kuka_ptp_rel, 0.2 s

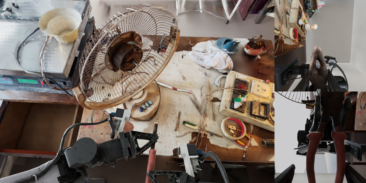R joints 88 37 12 25 18 90, 64 -21 472, 35 94 0, 0 1 -100, 83. L joints -59 67 20 45 13 -90, 157 -23 456, 32 -95 -3, 2 -2 100, 29. Camera 58 3 960, 44 5 -89, 5 -100 -3

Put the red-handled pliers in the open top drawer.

R: PTP_REL {A1 -0.75, A2 -5.90, A3 -0.45, A4 -6.02, A5 -0.69, A6 -0.41}
R: GRIP(83.9)
L: PTP_REL {A1 0.83, A2 -3.84, A3 -1.75, A4 -2.82, A5 0.39, A6 -0.36}
L: GRIP(0.0)
